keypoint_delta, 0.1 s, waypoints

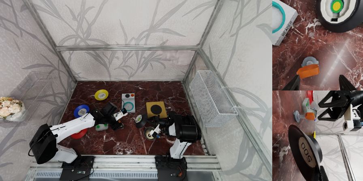R 72 802 368, -96 7 26, -7 -100 4, 3. L -126 802 340, 44 88 17, 53 -10 -84, 63. Camera 905, -1 78 63, 100 1 0

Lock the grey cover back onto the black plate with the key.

R500500501500496497500505497 L494497487491510536462495526
